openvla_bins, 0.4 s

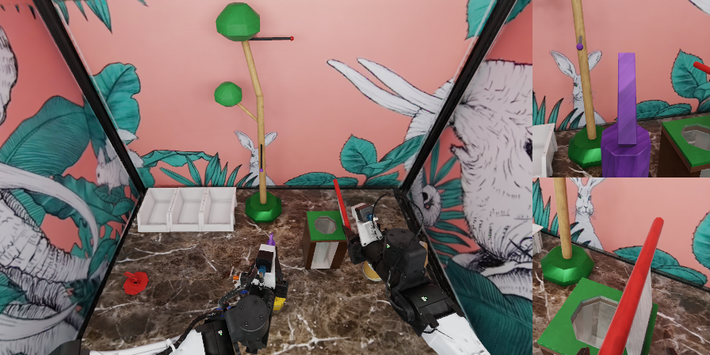R 225 126 691, -24 -43 87, 93 -35 9, 41. L 11 175 624, 20 -70 69, 98 14 -13, 18. Camera 882, -1 -70 -71

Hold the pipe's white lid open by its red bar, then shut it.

128 128 128 128 128 128 112 128 128 128 128 128 128 0
